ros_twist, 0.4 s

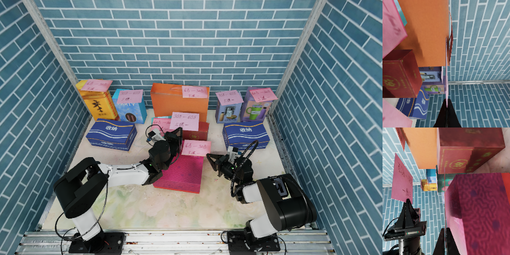R 319 -145 140, 70 70 -14, -10 -9 -99, 1. L 398 -13 233, 94 -34 -1, 1 -1 100, 1. Camera -121 -52 874, 64 -1 -77, -1 -100 1

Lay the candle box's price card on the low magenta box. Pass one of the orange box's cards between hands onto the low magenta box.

right_twist: {linear: {x: -0.003, y: 0.003, z: -0.018}, angular: {x: 0.00, y: -0.01, z: -0.01}}
right_gripper: {position: 0.035}
left_twist: {linear: {x: 0.000, y: 0.002, z: 0.005}, angular: {x: -0.01, y: -0.02, z: 0.01}}
left_gripper: {position: 0.000}
